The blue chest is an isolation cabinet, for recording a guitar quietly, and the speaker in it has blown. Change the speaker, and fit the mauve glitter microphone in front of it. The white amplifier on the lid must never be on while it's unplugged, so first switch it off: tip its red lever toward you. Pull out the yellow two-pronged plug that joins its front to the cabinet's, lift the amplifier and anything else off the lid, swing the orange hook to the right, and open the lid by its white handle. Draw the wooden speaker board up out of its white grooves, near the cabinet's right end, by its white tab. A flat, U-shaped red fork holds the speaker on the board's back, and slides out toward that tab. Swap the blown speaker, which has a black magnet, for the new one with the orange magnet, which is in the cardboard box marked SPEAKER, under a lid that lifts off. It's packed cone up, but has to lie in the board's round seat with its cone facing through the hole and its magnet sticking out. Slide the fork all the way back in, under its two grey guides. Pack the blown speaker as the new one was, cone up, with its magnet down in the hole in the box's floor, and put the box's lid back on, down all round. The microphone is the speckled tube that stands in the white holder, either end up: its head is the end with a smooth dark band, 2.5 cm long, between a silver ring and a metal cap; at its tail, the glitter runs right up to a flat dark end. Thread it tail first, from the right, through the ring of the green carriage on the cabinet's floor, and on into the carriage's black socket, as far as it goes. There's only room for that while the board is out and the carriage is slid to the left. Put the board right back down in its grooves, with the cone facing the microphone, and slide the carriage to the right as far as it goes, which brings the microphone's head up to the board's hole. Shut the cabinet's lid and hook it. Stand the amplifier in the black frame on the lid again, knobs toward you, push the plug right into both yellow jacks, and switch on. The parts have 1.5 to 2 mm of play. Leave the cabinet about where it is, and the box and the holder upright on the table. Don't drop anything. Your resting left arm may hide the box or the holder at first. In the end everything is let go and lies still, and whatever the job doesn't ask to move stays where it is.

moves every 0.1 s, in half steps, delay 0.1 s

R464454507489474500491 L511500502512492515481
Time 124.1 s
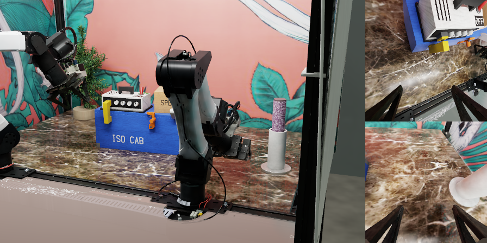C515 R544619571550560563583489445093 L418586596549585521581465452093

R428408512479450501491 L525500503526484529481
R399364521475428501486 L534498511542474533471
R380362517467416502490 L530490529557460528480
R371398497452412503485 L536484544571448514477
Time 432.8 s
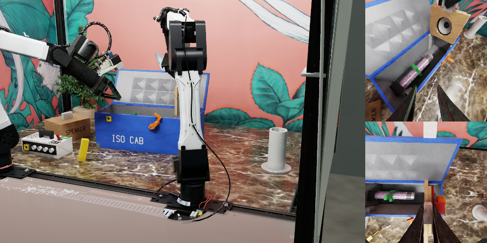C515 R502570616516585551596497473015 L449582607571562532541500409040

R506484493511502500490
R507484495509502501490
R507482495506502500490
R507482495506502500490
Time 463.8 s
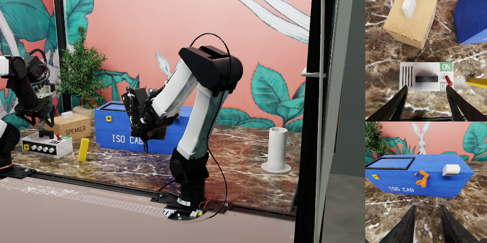C515 R480605581518534592598503480042 L386604601519588544592500461074

R489450555528518530500
R491446527524510523500
R497466516514506514500
R498476511510504509500
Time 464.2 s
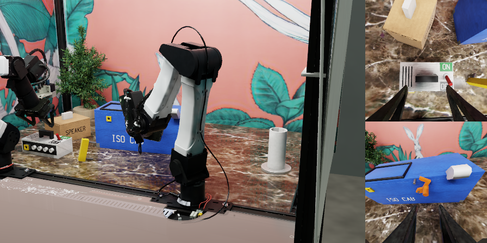C515 R479601587521528594596515475040 L386604601519588544592500461074

R498480511507504508500
R499482509507504506500
R500488506
hold
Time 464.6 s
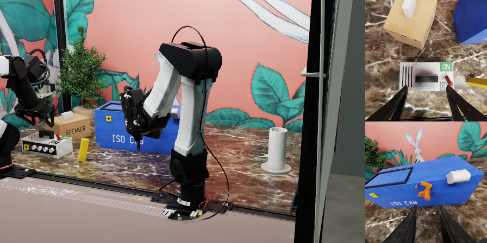C515 R479598588521525594595519474040 L386604601519588544592500461074

hold
hold
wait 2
R501508515
R504512526
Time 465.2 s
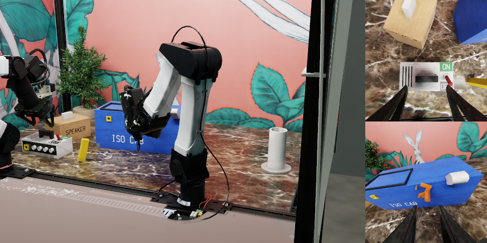C515 R479598588522525594594520473040 L386604601519588544592500461074

R502514529
R495514526497494499500
R491508522499492498500
R491508522499492498500
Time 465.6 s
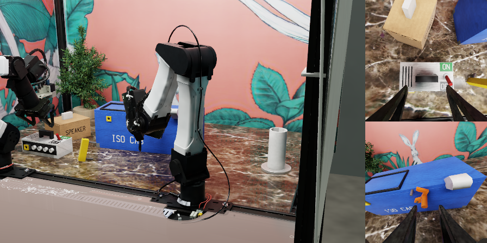C515 R481599592525525594593520470040 L386604601519588544592500461074

R489508517497492499500
R489510515497492499500
R489510517497492497500
R492514518497492497500
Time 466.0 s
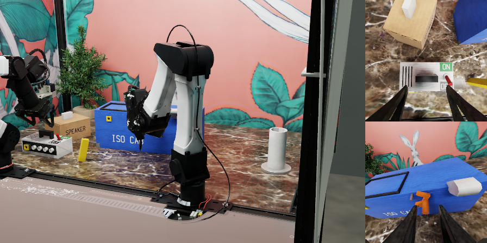C515 R482599595524524594593521470040 L386604601519588544592500461074

R493514515497492497500
R491510510497492497500
R489508504497492497500
R488506502497492497500
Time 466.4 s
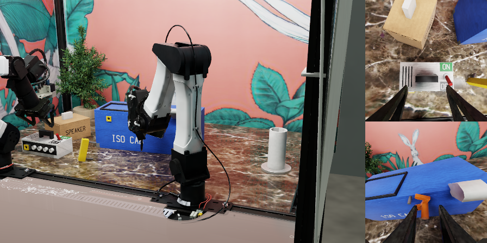C515 R482600597524525594593520470040 L386604601519588544592500461074

R488508502497494497500
R490508502497494497500
R492508501497494497500
R494506500
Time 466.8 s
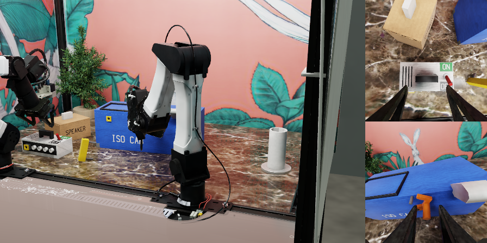C515 R481601597523525594594519472040 L386604601519588544592500461074

R496504500
R499504498
hold
hold
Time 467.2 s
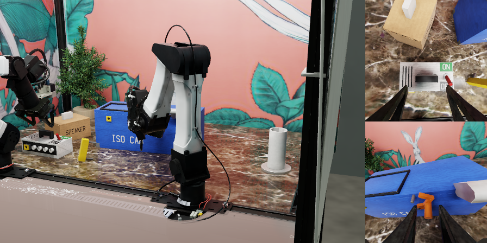C515 R481601597522526594595519473040 L386604601519588544592500461074

hold
R501502497500502500495
R501502497500502500495
R502502499500502500494
R504500499500502500494
R504500499501502502494
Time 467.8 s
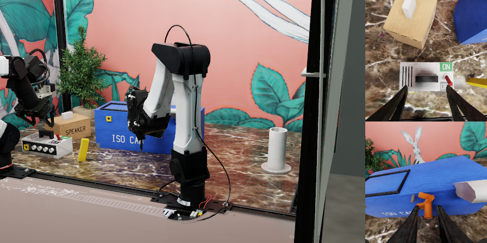C515 R481601597522526594595519473031 L386604601519588544592500461074

R502500499501502502494
R502500499500502500494
R502500499500502500494
R502500499500502500494
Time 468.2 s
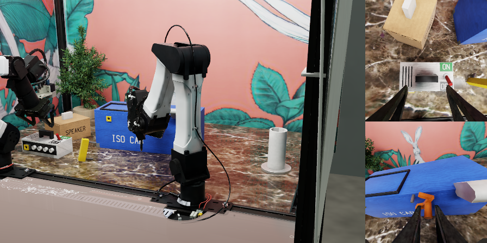C515 R481601597522526594594518473023 L386604601519588544592500461074

R502500499500500500494
R502500499500500500494
R500500500500500500494
R500500500500500500494
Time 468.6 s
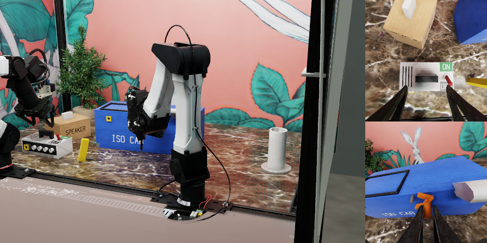C515 R481601597522526594594519473016 L386604601519588544592500461074

R500500500500500500495
R502500499500500500495
R500500500500500500495
R500500500500500500507
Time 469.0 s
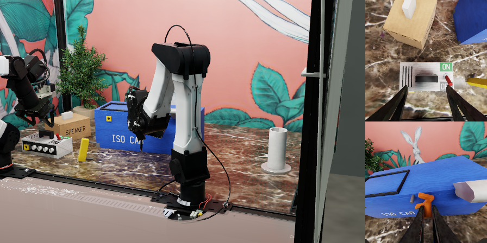C515 R481601597522526594594519473015 L386604601519588544592500461074

hold
hold
hold
R494494500493490464500
R488488502484482429500
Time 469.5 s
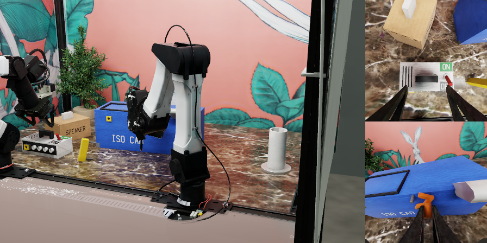C515 R481601597522525594595517473015 L386604601519588544592500461074

R481484505477474400500
R477482507473470382500
R481488505478476408500
R486494503483482438500
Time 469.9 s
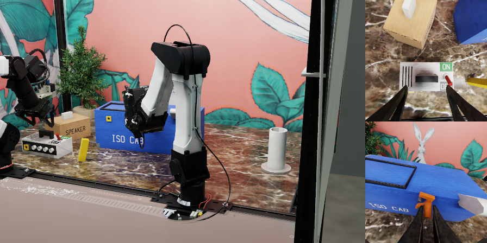C515 R479599598523524594595473483017 L386604601519588544592500461074

R491496504490488463507
R493498503493492477500
R494498502494494483500
R494500502495496487500
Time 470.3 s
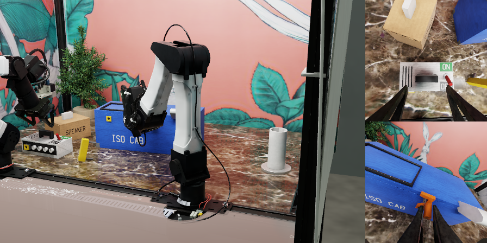C515 R478599598523524594592462487017 L386604601519588544592500461074

R496500501496496491500
R496500501498496494500
hold
hold
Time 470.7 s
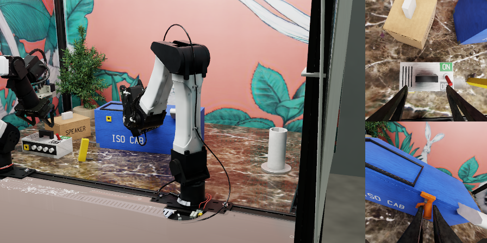C515 R478598598523524594590458489017 L386604601519588544592500461074

hold
R492502501498498501514
R486502503
R489500504
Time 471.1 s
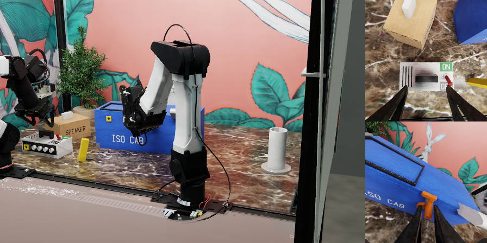C515 R477599598523525594589455491026 L386604601519588544592500461074

R489498504503502507496
R493498494503502507506
R498498484504502509508
R499492475505502509506
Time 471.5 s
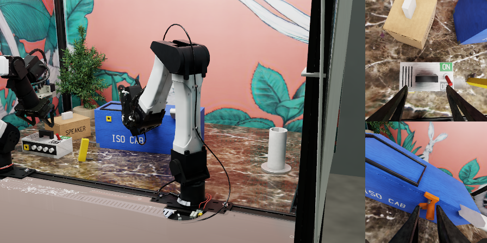C515 R476599598522526594588454492035 L386604601519588544592500461074

R501490468505504509500
R503488467506506511500
R504490471506508511500
R507494474504508509500
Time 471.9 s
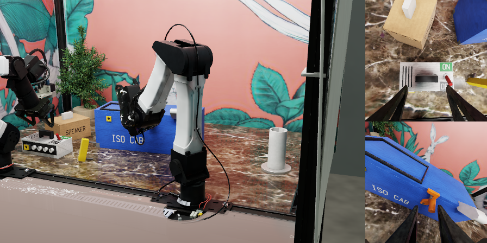C515 R474597595520526595588454494036 L386604601519588544592500461074

R509496473504508509500
R509496473504508509500
R510496475504508511500
R510498481504508511500
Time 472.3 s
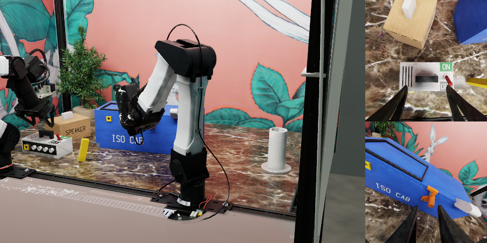C515 R474597592520526594588453494036 L386604601519588544592500461074

R512500487504508511500
R511500489506508511500
R511500489506508511500
R508496493505506509500
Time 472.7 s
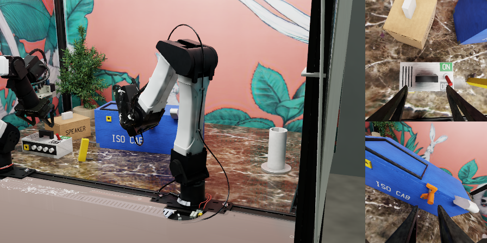C515 R475598591521527594588454493036 L386604601519588544592500461074

R504490499505506509500
R501490502505504507500
R498494501
R496496501
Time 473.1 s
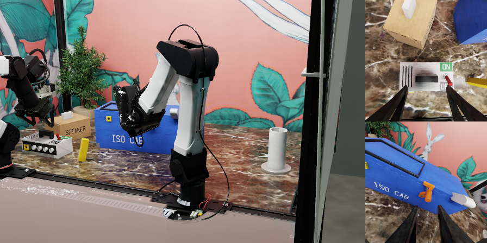C515 R476597590523525594590457490036 L386604601519588544592500461074

R496498501
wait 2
L502516506
L506526511
L507532512
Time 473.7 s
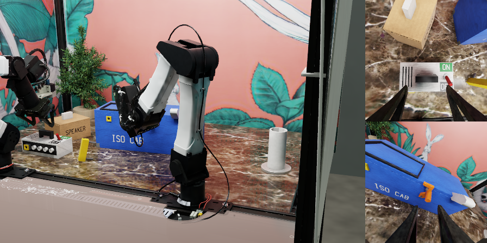C515 R475597590523525594590458489036 L386605602520587545592500461074

L506534511
L507530512
L506528511
L505520507
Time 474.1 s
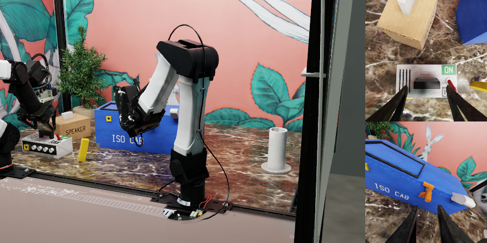C515 R475597590523525594590458489036 L387609603519587544592500461074

L505520507
L504522505
L504526505
L503526503
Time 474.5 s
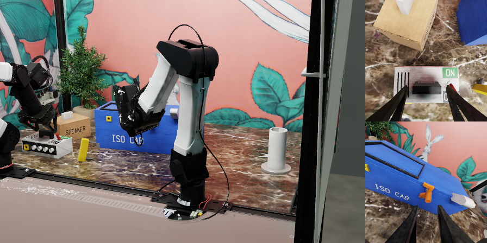C515 R475596590523525594590458489036 L387611604520587545592500460074

L503518503
L503514501
L502510499
L502512499
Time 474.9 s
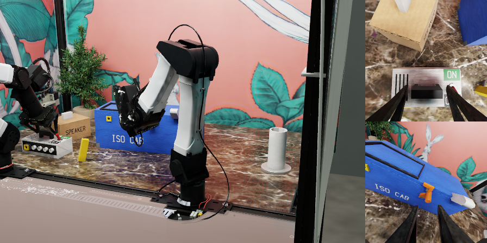C515 R475596590523525594590458489036 L387612605520587545592500460074

L501512497
L501512497
L500510496
L499506498
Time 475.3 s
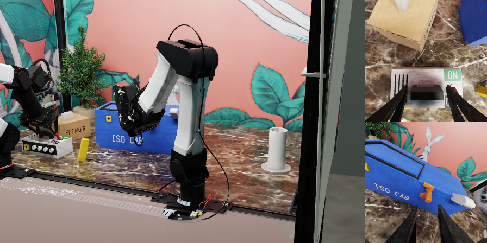C515 R475596590523525594590457489036 L387613605520587545592500460074

hold
hold
hold
L500500500500502500460
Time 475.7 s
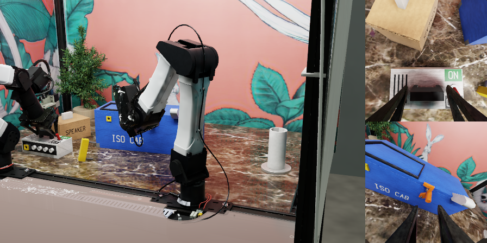C515 R475597590523525594590457489036 L387614605520587545592500461074

L500500500500502500460
L500500500500502500460
L499500498500500500460
L500500500500502500460
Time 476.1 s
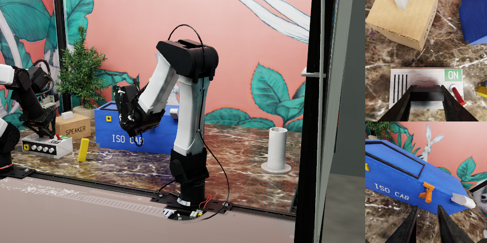C515 R475597590523525594590457489036 L387614605520587545592500461053

L500500500500500500460
hold
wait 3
R525488463487486500511 L499472498
R551476425475474501511 L500442500
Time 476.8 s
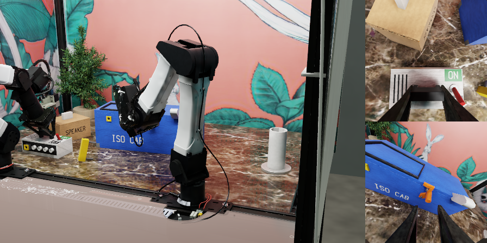C515 R475596590521526594590457491041 L387613605520587545592500461053

R578466396463472503516 L513400489498504501490
R591482384451474499511 L527362486500508500490
R596522391434482495509 L547324482507512497490
R598538397423492495500 L553314471507512495490
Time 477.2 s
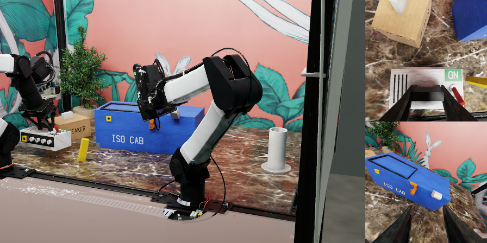C515 R487581577509531594594465502057 L390602601520590538590499456053

R608532406424510507500 L554326467504508499490
R611528409425524517500 L550342468500504500490
R612520413431540532500 L564378495
R607510415440550544500 L579402522503488501490
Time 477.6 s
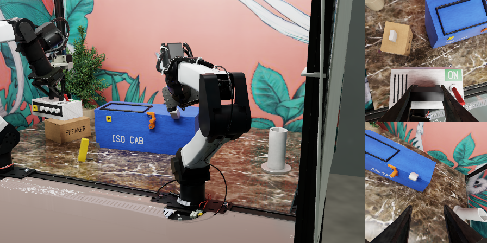C515 R511577566520559578596472496059 L404574595527590534582497443053

R603504421451560557500 L605434557507476502490
R595498424461564566500 L623452582512470498490
R547506444475540552500 L637458598517464494490
R497514465486514535500 L646456605519462489490
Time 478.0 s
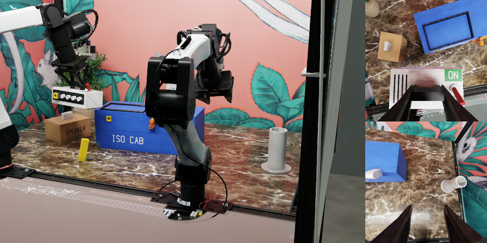C515 R534572557532578554591491459059 L423571603517594531586501449053

R463522480491494522500 L652448608524458485490
R470514483495496515500 L652446608524458485490
R481510488497498510500 L613464586522464485490
R484508491498498507500 L572484561520470490490
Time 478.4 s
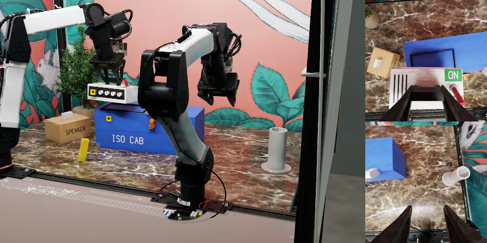C515 R531575556524582552592497462059 L451570620516591538593499463053

R488506492 L518486530516478496490
R493506494 L499470520516484496490
R497506497 L497454516517488494490
R499508498 L497450516518490491490
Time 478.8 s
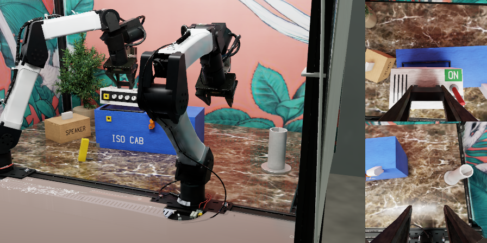C515 R529575555522582553593499463059 L453574621512592538595501469053

R502506499 L497452516518492491490
R502506499 L499458513517492494490
L499460513514494492490
L499464509512496493490
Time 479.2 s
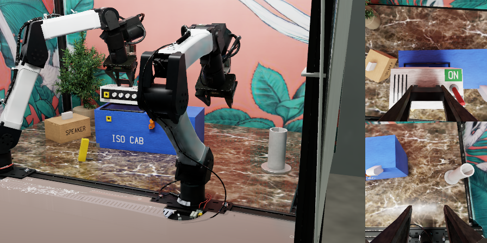C515 R529575554522582552593499463059 L453571623513590542596500471053

L496480506507498497490
L496488501
L498488501
L499488498
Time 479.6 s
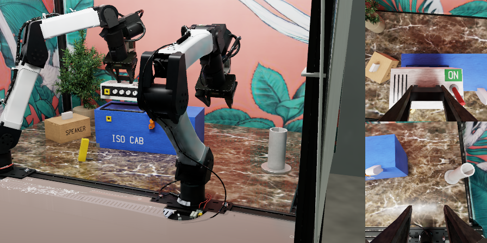C515 R529575554522583552593499463059 L453570624512589545596501472053

L499490498
L499498498
L500508496502500495490
L501514497
L503524497
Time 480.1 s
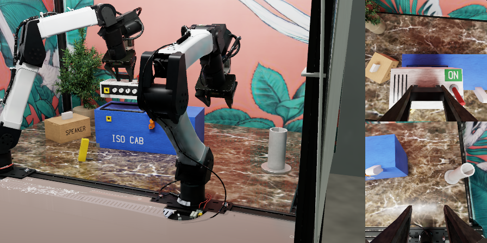C515 R529575554522583552593499463059 L452569623514588546596499472053

L509528501
L509530501
L507530502
L506528500501500497490
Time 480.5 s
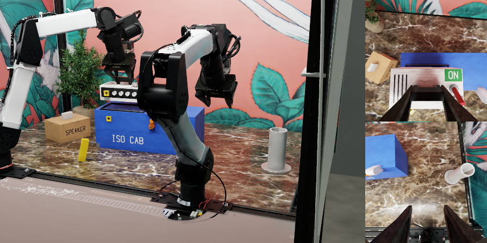C515 R529575554522583552593499463059 L452572622514588546596499472053

L506526500
L506520500
L507514502
L506510504
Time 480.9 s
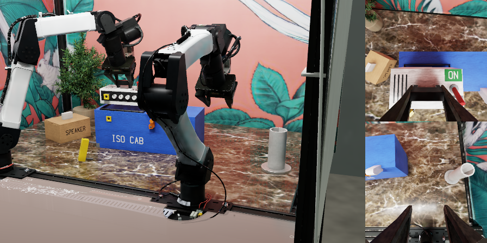C515 R529575554522583552593499463059 L453574622515587546596499472053

L503512503
L501512502
L501512502
L501512502
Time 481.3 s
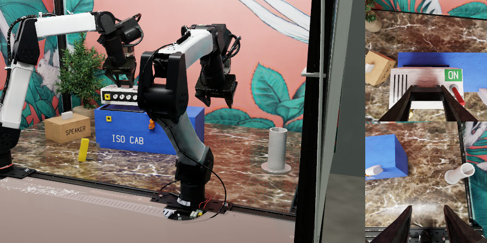C515 R529575554522583552593499463059 L453574622515587547596498472053

L501506502
L501504502
hold
hold
